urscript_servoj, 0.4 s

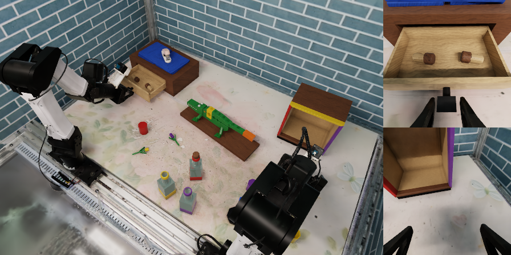R joints -6 90 22 41 2 1, 381 -352 82, 88 -13 -45, -15 -99 -1, 94. L joints 22 90 23 26 23 17, 345 373 49, 80 -9 -60, -11 -99 0, 35. Camera -164 -296 817, 51 35 -78, 57 -82 0
servoj([-0.1074, 1.5697, 0.3862, 0.7115, 0.0354, 0.0240]) # right
rq_move(0) # right
servoj([0.3905, 1.5659, 0.4024, 0.4622, 0.3980, 0.3049]) # left
rq_move(158) # left

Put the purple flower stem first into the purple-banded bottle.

servoj([0.3754, 1.2072, 0.3589, 0.0746, 0.3404, 0.2527]) # left
rq_move(156) # left
